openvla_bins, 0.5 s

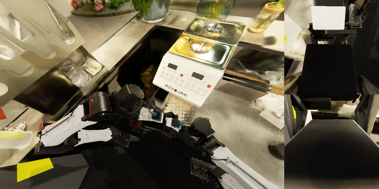R 86 145 479, -94 -11 32, 23 -91 35, 76. L 43 117 431, 72 41 56, -24 91 -35, 95. Camera 734, -16 -45 -88

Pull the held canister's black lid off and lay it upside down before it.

128 128 128 128 128 128 93 128 128 128 129 128 129 142
